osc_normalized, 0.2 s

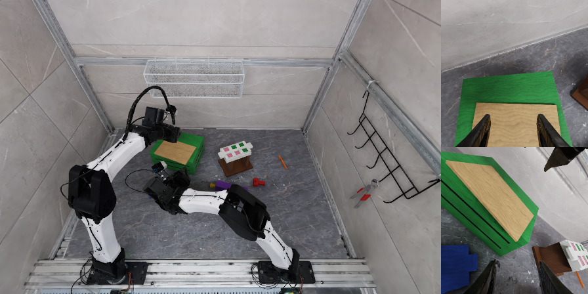R 354 105 135, 95 -9 -31, 14 -76 63, 44. L 522 143 208, 69 -27 -67, -36 -93 -1, 50. Camera -138 -54 877, 65 -1 -76, -1 -100 1

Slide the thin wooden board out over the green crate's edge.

[0.058, 0.133, -0.035, -0.090, -0.029, 0.084, 0.04, -0.001, -0.002, 0.000, 0.000, 0.000, 0.000, -0.09]
